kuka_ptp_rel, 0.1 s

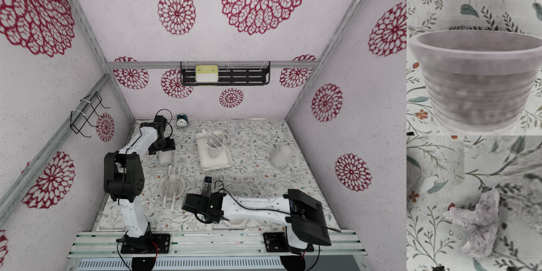R joints 76 105 72 -39 21 80, 156 69 62, 43 19 -88, -7 -97 -24, 49. L joints -4 115 93 -58 -4 -18, 423 280 90, 20 5 -98, 24 -97 0, 91. Camera -54 60 800, 64 -1 -77, -1 -100 0

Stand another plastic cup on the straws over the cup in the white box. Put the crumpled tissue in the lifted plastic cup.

R: PTP_REL {A1 -0.51, A2 1.02, A3 -0.57, A4 1.55, A5 -0.16, A6 -0.35}
R: GRIP(49.7)
L: PTP_REL {A1 0.11, A2 1.14, A3 -0.58, A4 1.13, A5 -0.17, A6 0.52}
